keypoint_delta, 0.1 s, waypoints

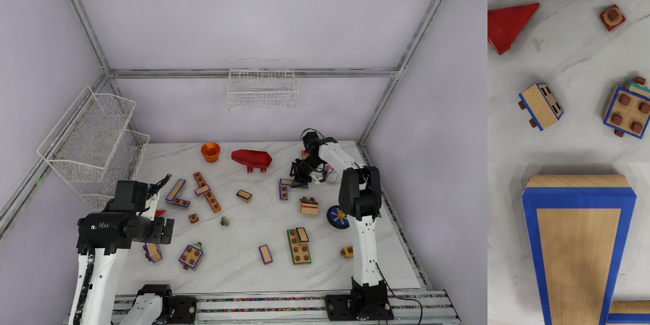R 216 834 606, -41 91 3, -3 2 -100, 56. L -259 634 289, -8 91 40, 99 11 -5, 94. Camera 878, 0 76 65, 100 0 0

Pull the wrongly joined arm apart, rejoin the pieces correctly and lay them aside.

R495512500498501491498497500 L500500501500500498500501498
